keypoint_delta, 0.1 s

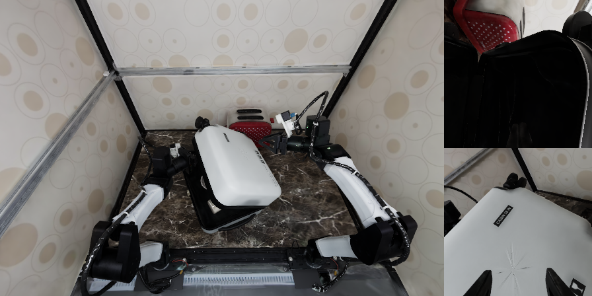R 166 521 477, -88 28 39, 48 47 74, 50. L -91 616 494, 71 17 69, 5 -98 19, 0. Camera 870, 0 76 64, 100 0 0

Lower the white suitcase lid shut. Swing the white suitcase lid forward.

R525492509481480476524509539 L469533484508493493507493496
